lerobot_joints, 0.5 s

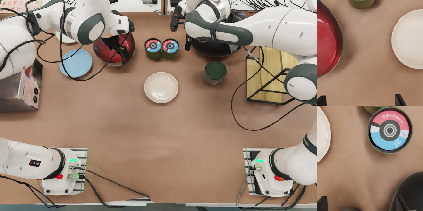R joints 24 33 14 -83 -10 116 -36, 586 -119 213, 2 0 -100, 97 -24 2, 89. L joints -10 2 -21 -118 -1 123 10, 481 224 271, 3 -5 -100, -66 -75 2, 88. Camera -37 23 1038, 32 1 -95, 0 -100 -2
{"right_j1.pos": 24.1, "right_j2.pos": 32.6, "right_j3.pos": 13.9, "right_j4.pos": -82.6, "right_j5.pos": -10.5, "right_j6.pos": 115.8, "right_j7.pos": -35.7, "right_grip.pos": 100, "left_j1.pos": -9.8, "left_j2.pos": 2.2, "left_j3.pos": -21.1, "left_j4.pos": -118.4, "left_j5.pos": -1.0, "left_j6.pos": 122.9, "left_j7.pos": 9.8, "left_grip.pos": 100}

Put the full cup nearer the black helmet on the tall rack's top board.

{"right_j1.pos": 23.0, "right_j2.pos": 43.6, "right_j3.pos": 16.9, "right_j4.pos": -69.6, "right_j5.pos": -13.9, "right_j6.pos": 112.0, "right_j7.pos": -60.3, "right_grip.pos": 100, "left_j1.pos": -7.9, "left_j2.pos": -14.0, "left_j3.pos": -17.0, "left_j4.pos": -130.4, "left_j5.pos": -4.6, "left_j6.pos": 116.9, "left_j7.pos": 17.0, "left_grip.pos": 100}
